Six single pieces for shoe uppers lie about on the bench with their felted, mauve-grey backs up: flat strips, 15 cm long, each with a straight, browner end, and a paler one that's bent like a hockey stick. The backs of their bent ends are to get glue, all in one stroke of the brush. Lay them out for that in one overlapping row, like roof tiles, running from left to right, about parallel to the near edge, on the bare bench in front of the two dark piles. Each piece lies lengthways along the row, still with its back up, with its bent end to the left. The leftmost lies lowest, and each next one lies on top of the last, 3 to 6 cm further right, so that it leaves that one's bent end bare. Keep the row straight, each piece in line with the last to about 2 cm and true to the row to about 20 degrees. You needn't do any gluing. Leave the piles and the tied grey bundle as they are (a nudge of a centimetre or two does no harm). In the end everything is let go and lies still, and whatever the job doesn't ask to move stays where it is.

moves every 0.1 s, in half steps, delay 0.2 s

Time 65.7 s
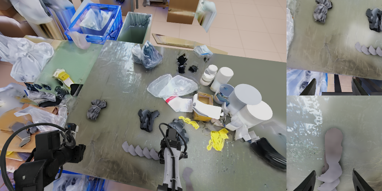C557 R535727289501600502482502402059 L428667291504587550600499493055

R590524370489616507500
R588524368492618508500
R579528376492612508500
R572532386494606508500
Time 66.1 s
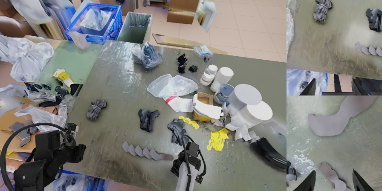C557 R554727271501600501429502430059 L428667291504587550600499493055

R544548418494578508500
R521560442494552508500
R497552462492528510500
R484544469491516513500
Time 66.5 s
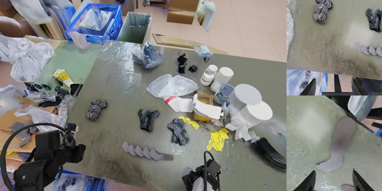C557 R567729258503600503405504469059 L428667291504587550600499493055

R482536476491510513500
R482532477491506513500
R482532477491504513500
R482532477491504513500
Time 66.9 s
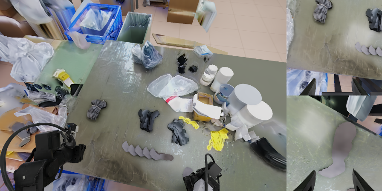C557 R567731257503600502404503474059 L428667291504587550600499493055

R485526481492504510500
R491514488495502505500
R495506495
R497502497
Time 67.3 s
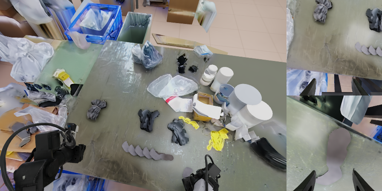C557 R565735255498600499403498475059 L428667291504587550600499493055

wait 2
R500514498500504500500
R501526496500510500500
R501534498500508500500
R501534498
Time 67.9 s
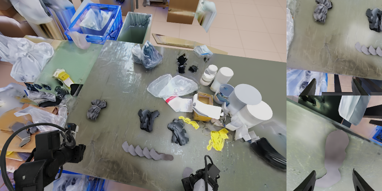C557 R565737254498600498403497477059 L428667291504587550600499493055

R502522500
R500510500
R500508500
R500508498
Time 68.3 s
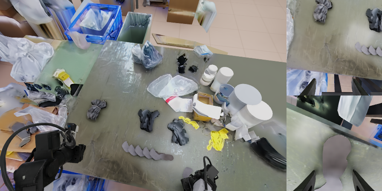C557 R565740254498600498402497479059 L428667291504587550600499493055

R500508498
R500508498
R500508498
R500508498
R500510498500500500482
R498512499500500500482
R493510497499500502478
R491508496497500505485
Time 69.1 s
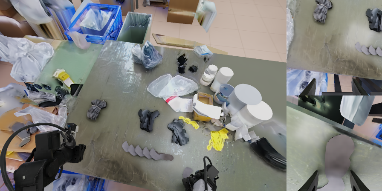C557 R566740255500600500402499479042 L428667291504587550600499493055

R491508496497500505491
R491508496497500505491
R493508497497500503491
R493508497
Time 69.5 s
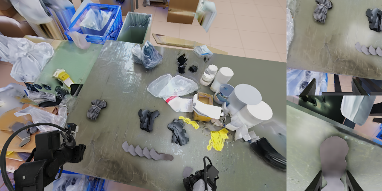C557 R566740255500600500402499480037 L428667291504587550600499493055

R493508497
R493508497
R493508497
R493508497
R498482499499500502490
R502458500500500500490
R491436525501478498490
R495414557508458490490
R483424591511426487490
R468448608512404489490
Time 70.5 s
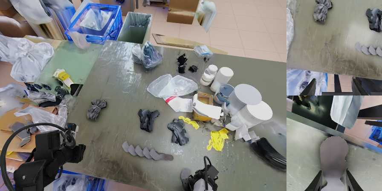C557 R561736254493600494404492474037 L428667291504587550600499493055

R454468610508392492490
R450478609507388496490
R447482607505386497490
R446482610505384497490
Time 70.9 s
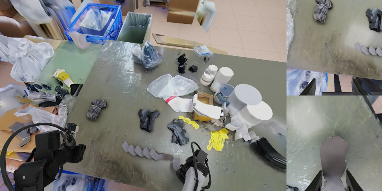C557 R553731271498600496429496430037 L428667291504587550600499493055

R453494597506398499490
R461508585506412499490
R477520557506440499490
R490520544508460498490
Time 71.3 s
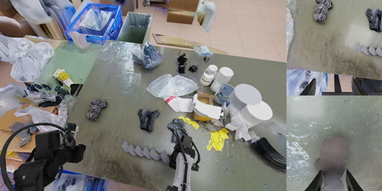C557 R543733284498600494474494404037 L428667291504587550600499493055

R499512529508476498490
R498508519506486499490
R495504514504490499490
R494500510502492500490
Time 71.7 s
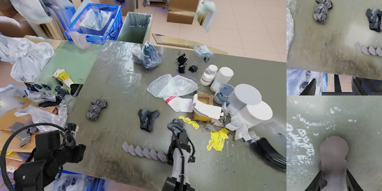C557 R543737288499600496488496401037 L428667291504587550600499493055

R494498510502492500490
R494498510504492499490
R495496512504492499490
R494496510504494499490
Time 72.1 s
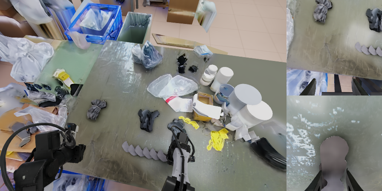C557 R543738288499600496488496401037 L428667291504587550600499493055

R496496509
R497496507
R499496506
R499496504
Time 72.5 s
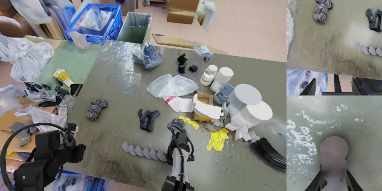C557 R542738288499600497491497400037 L428667291504587550600499493055

R501496504
R501496504
R501496504
R500496502
R500496502
R500496502
R500496502
R500496502
R500496502
R500496502
R500496502
R500496502
R500496502
R500496502
R502496501
R502496501500500500518
R500496502500500500518
R500490502500500500511
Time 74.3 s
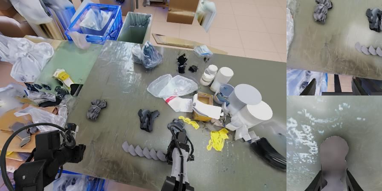C557 R542738289499600497491497400042 L428667291504587550600499493055

R500484502
R503464503
R503448503
R503416503
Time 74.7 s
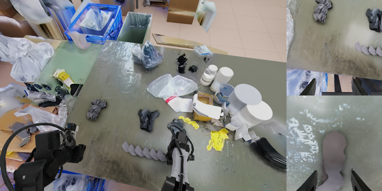C557 R541736289499600497491497400053 L428667291504587550600499493055

R504394501
R508376498
R509370496505500497500
R511376493
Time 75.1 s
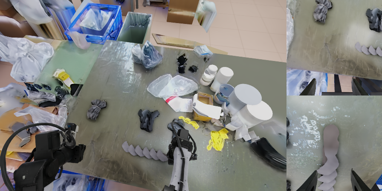C557 R541719287499600496491496400053 L428667291504587550600499493055

R511384493
R513412495
R513434495
R513466495
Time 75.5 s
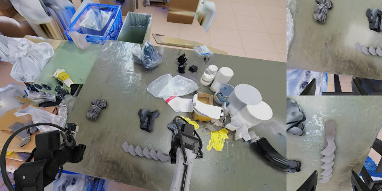C557 R541697286500600498492498400053 L428667291504587550600499493055

R512488497
R510502498
R509504496
R509504496
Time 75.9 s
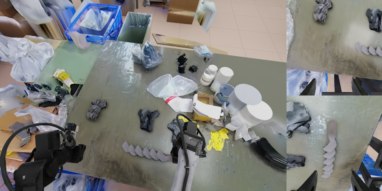C557 R541693286500600499492499400053 L428667291504587550600499493055

R508504498
R506504499
R504506501
R502508501
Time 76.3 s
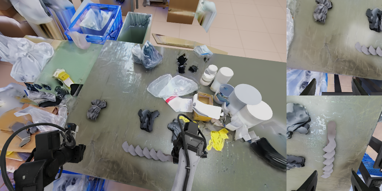C557 R542693286500600499492499400053 L428667291504587550600499493055

R502506501
R502504500
hold
hold
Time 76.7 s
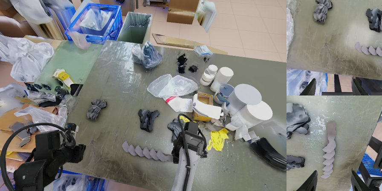C557 R542694286500600498492498400053 L428667291504587550600499493055

hold
hold
hold
hold
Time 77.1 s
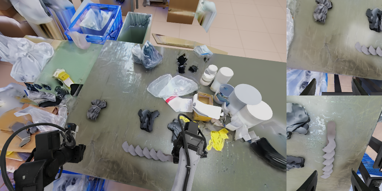C557 R542694286500600498492498400053 L428667291504587550600499493055

hold
hold
hold
hold
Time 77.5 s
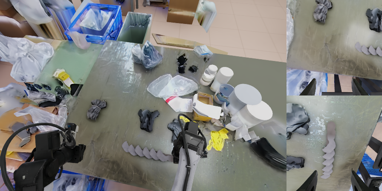C557 R542694286500600498492498400053 L428667291504587550600499493055

hold
hold
hold
hold
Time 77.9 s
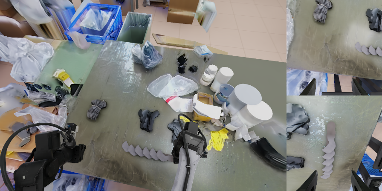C557 R542694286500600498492498400053 L428667291504587550600499493055

done
